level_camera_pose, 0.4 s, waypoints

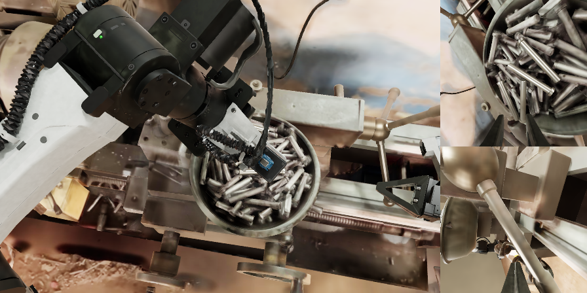R 284 603 175, -88 30 36, 36 93 11, 0. L 21 444 218, 43 89 16, -64 42 -65, 24. Camera 713, -1 92 39, 100 1 0
R571651294412530536536593511000 L505611304543589516436542435024

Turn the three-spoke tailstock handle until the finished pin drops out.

R570656295410533530535593504000
